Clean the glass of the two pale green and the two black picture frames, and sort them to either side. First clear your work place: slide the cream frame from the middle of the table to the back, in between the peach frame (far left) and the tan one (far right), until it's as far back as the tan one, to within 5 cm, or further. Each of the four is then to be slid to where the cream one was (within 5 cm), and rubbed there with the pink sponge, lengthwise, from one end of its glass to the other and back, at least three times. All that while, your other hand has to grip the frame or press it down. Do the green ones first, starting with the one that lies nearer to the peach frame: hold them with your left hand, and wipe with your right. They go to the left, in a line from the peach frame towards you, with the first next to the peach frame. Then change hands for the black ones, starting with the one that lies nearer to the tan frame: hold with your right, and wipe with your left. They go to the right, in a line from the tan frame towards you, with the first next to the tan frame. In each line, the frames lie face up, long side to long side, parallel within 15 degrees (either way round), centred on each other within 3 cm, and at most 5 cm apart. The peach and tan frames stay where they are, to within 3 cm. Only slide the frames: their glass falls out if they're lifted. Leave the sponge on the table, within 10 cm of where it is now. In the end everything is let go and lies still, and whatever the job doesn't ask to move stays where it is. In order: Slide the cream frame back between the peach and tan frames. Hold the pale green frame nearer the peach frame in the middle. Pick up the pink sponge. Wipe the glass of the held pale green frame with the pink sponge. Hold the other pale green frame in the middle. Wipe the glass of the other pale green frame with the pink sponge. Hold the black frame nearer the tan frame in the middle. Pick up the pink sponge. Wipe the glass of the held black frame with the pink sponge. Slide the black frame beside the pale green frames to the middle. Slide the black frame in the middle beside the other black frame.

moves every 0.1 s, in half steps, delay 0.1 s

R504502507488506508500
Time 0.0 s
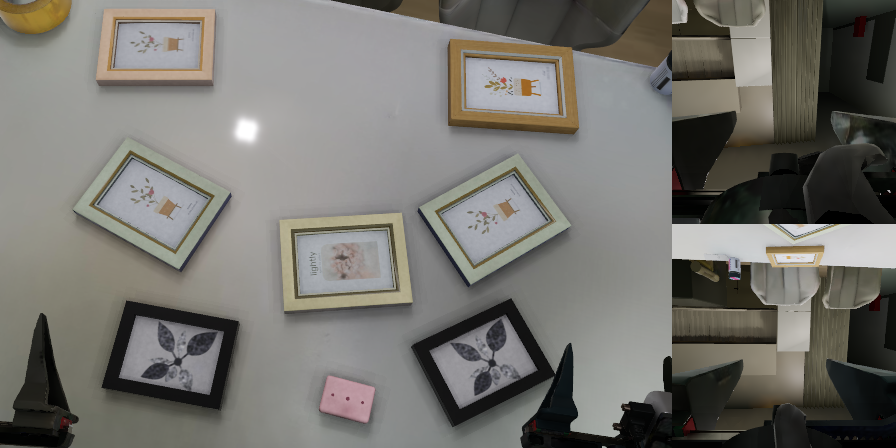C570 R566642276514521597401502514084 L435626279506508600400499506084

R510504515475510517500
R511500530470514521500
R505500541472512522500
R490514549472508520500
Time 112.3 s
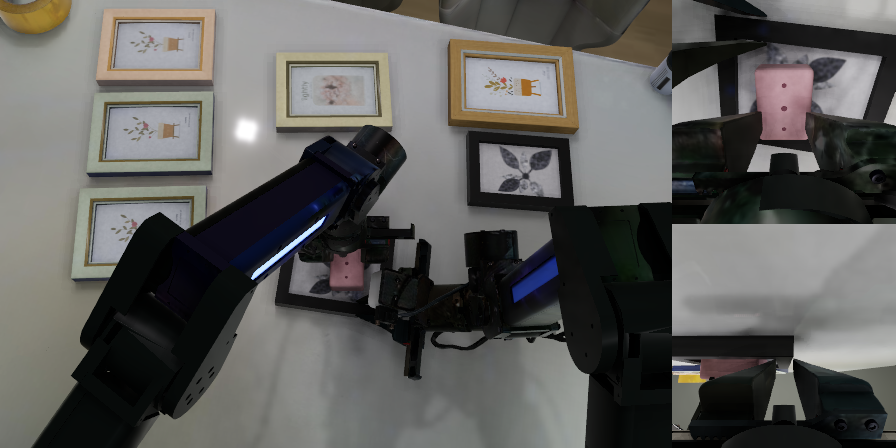C570 R512708298419557512486500401015 L509706315511599498401511503035

L426500513501502507490
L436502512501500507490
L441502509501500507490
L459486505501500507490
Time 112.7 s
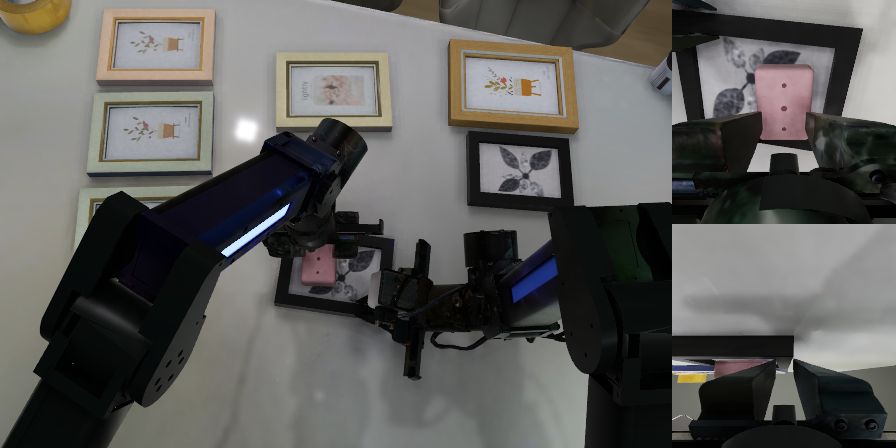C570 R512708298419557512486500401015 L500706316512599499401512504035

L476472503499500508490
L470446502499500508490
L461420505501500507490
L468436507
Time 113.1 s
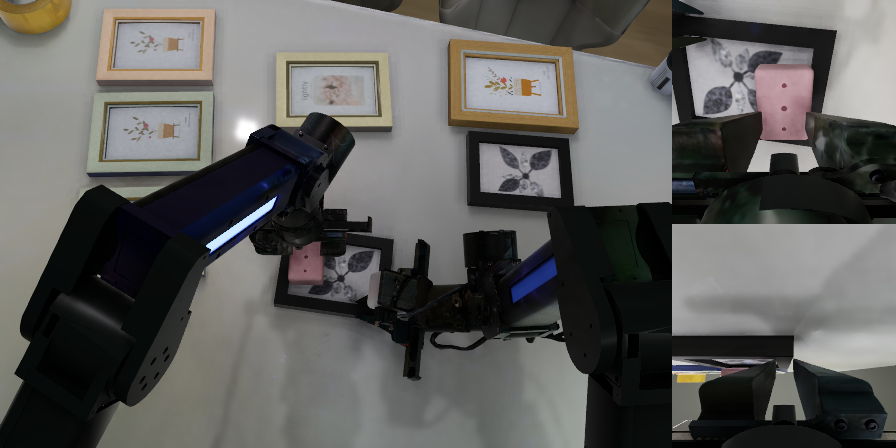C570 R512708298418557511486500401015 L496701316509600498401509504035

L483468505
L495492494
L499492496
L499492499
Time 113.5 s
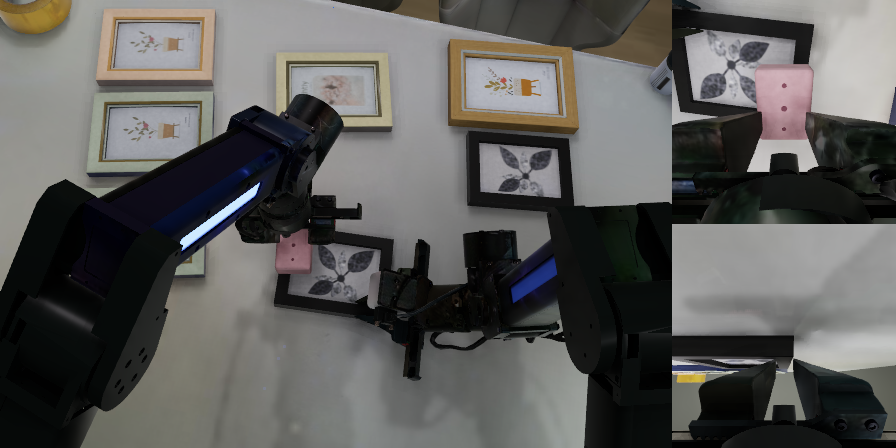C570 R512708298418557511486500401015 L493696318508600500400508503035

L499492499
L499494499
L500494500
L501494501
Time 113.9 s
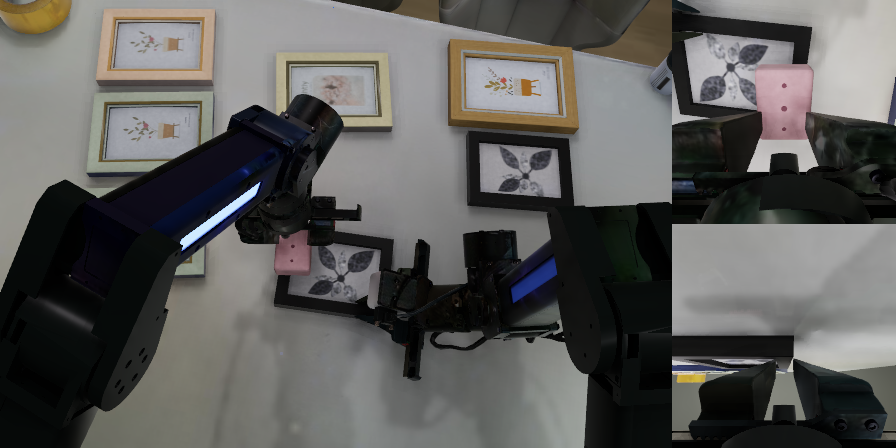C570 R512708298418557511486500401015 L492696317507600499400507504035

L501496501
hold
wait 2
R508496503
R514492506500498503490
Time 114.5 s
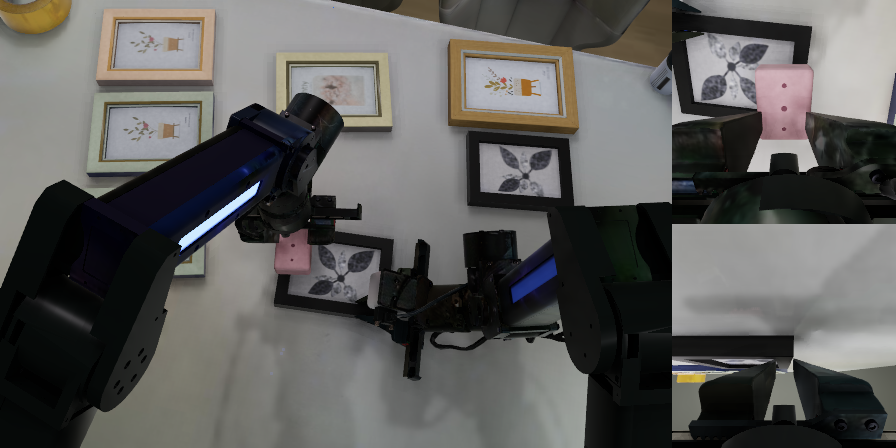C570 R512708298418557511486500401015 L492695317508600499400508504035

R531492510503498503490 L507500483
R543492515507498505490 L516502467
R560494516508496503490 L524506458500498500490
R570494518508496503490 L528508456501496499490
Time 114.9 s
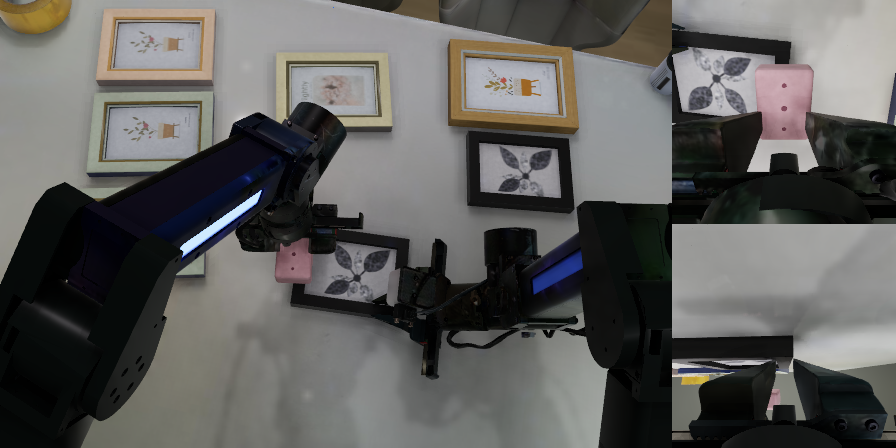C570 R519708298418556511486498401016 L493695313507600498400507504035

R574496517507496502490 L525506459
R573496516507496502490 L524504460501494499490
R573496513506494500490 L525504459
R574496512507494499490 L525506459
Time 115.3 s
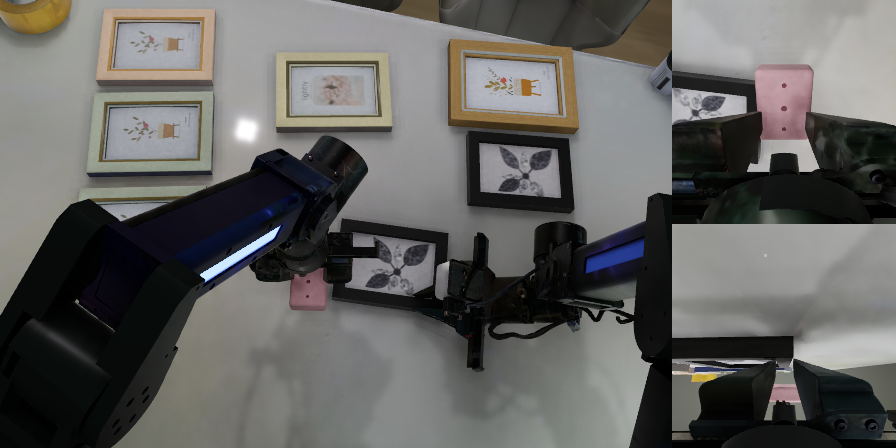C570 R533708301417555510487499401016 L498696305508600498400508503035

R574496512507496499490 L525508459501496499490
R576496513507496499490 L522508459501494499490
R574496514507496499490 L522508459501494501490
R577498515507494499490 L522508459
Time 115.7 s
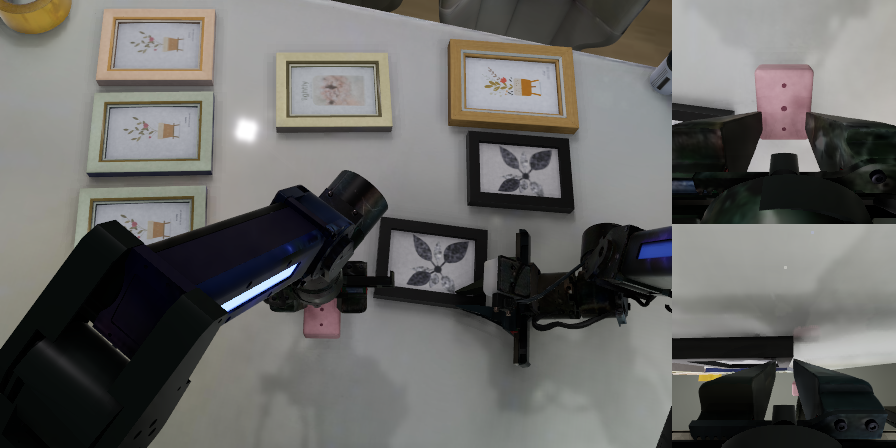C570 R547708302417555510487498401016 L502697296508600498400508502035

R577498515507494499490 L522512459503496500490
R576498513507496496490 L521514460
R576498513507496496490 L518520466503494500490
R570498513506496498490 L517522471501494501490
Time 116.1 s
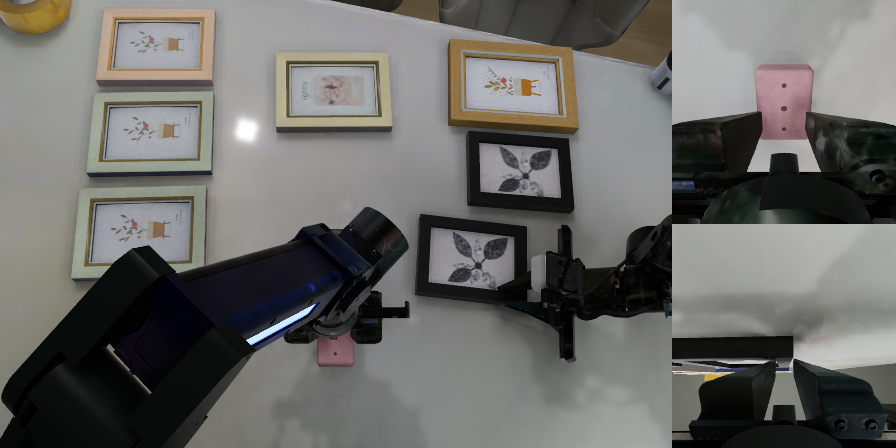C570 R561708303417555509488498401016 L506699288508600498400508501035

R550498512507496499490 L509518484
R541498510506496498490 L502522487
R536498511506496498490 L499522490
R538498509506496498490 L501522489
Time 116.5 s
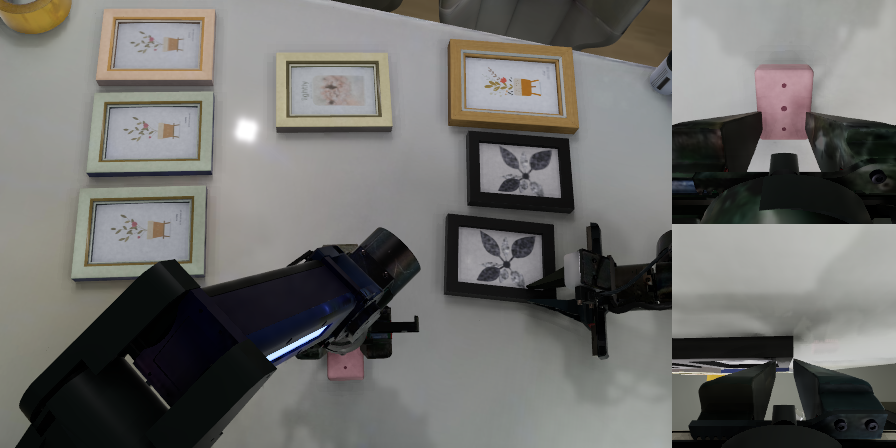C570 R570708304417556507490498401016 L509702285509600499400509499035

R535498509506498498490 L502520490
R524498508506498498490 L499516493
R518498508 L496518496
R518496508 L496520498
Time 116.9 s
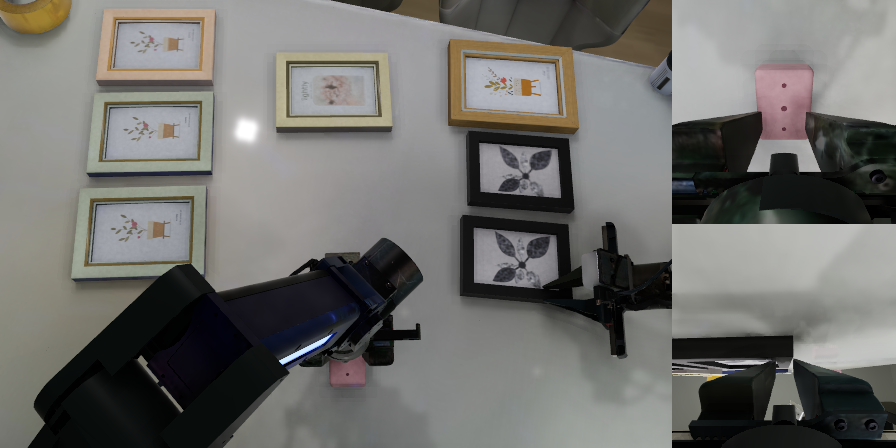C570 R575708304417556506491498400015 L510704283509600499400509499035

R522496507504498499490 L495522497
R522496507 L497520497
R518496505503500500490 L497520497
R511496506 L497516497
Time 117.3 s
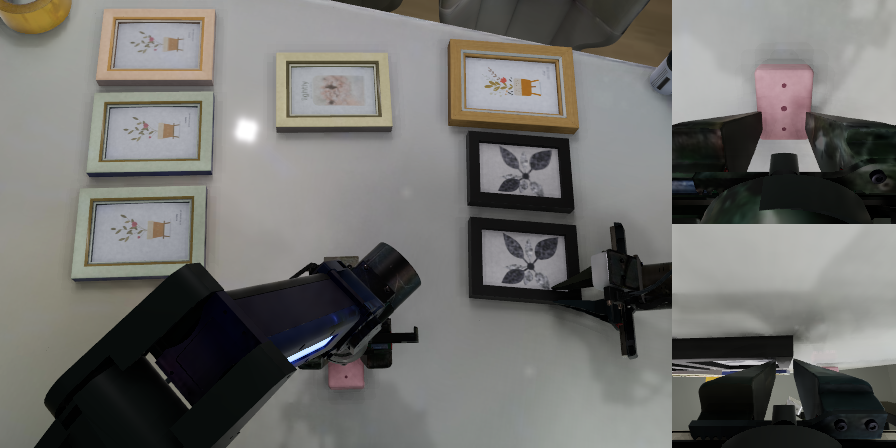C570 R578708303418556505492497400015 L509707283509600498400509499035

R507496507 L497510500
R504496510 L497506500
R504496510 L496506498
R502496509 L496506498
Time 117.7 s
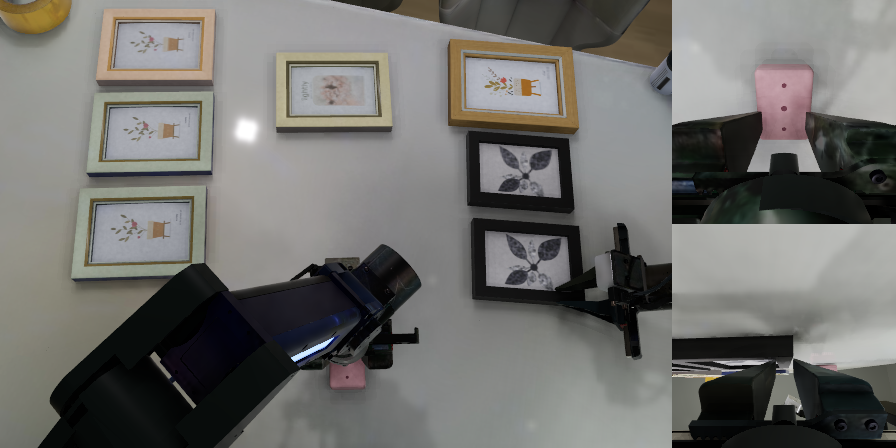C570 R579708303418556505493497400015 L510707283509600499400509499035

R501496507 L496506498
R501498507 L496506498
R501498507 L496504498
R501496507 L497502500
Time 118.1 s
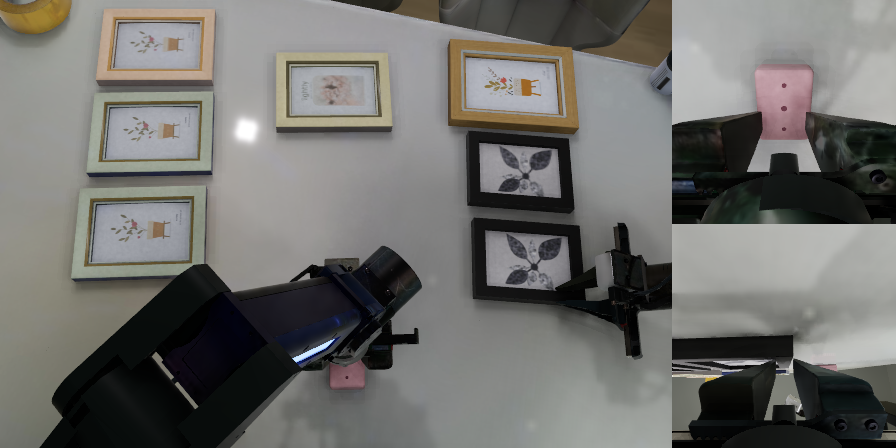C570 R579708303418557505493497400015 L510708283508600499400508498035

R501496507
R501498504
R501498504
R500498503
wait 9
R497496500499500501527 L500500500500498500532
R497494500499500501527 L500500500500498500532
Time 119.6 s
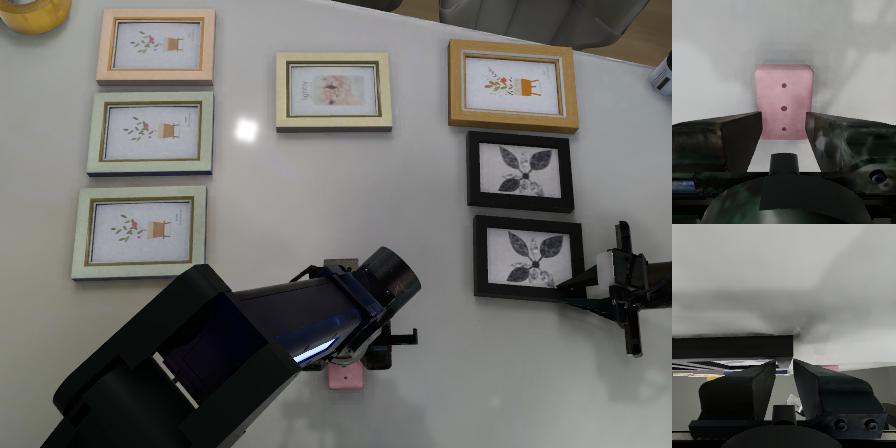C570 R579707304418557506492499400018 L509708283508600499400508498040

R499482499499498499521 L500496500500500500522
R502474496 L500494500
R500470494 L500472500
R498472491 L501448501
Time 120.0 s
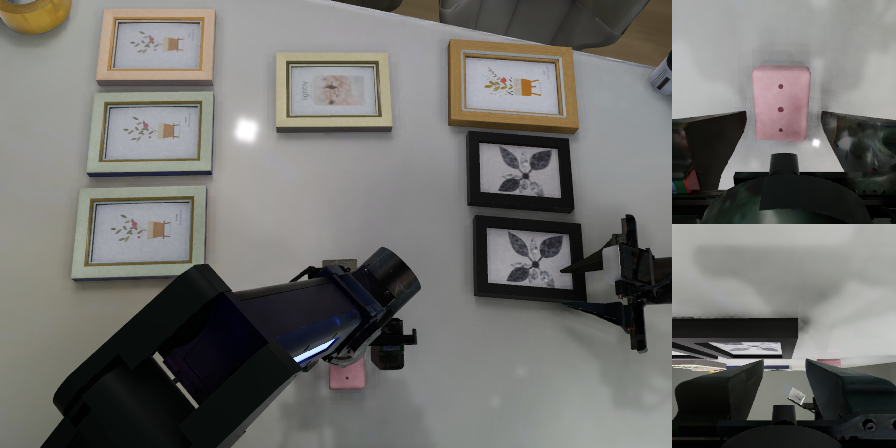C570 R579703305418556507491500400041 L509708283507600499400507498066

R498472491 L504432504
R499470493 L501432501
R498468491 L497434497
R498468491 L499434499
